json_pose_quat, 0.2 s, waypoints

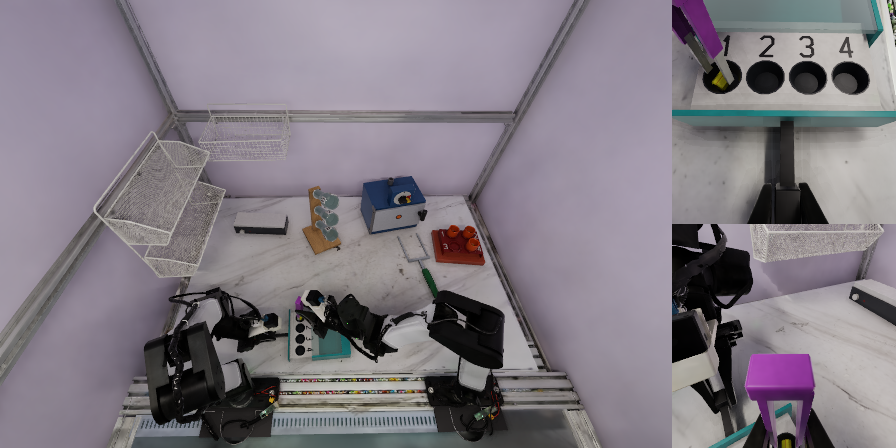R 191 144 113, 39 89 -25, 92 -40 0, 21. L 142 239 29, 5 -68 -73, -100 -7 0, 14. Camera -120 54 882, 63 -1 -78, -1 -100 1
{"right": {"position": [0.191, 0.144, 0.113], "rotation": [0.336, -0.660, -0.433, -0.514], "gripper": 0.021}, "left": {"position": [0.142, 0.239, 0.029], "rotation": [0.249, 0.680, -0.635, 0.269], "gripper": 0.014}}

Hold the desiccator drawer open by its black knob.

{"right": {"position": [0.192, 0.145, 0.121]}, "left": {"gripper": 0.008}}
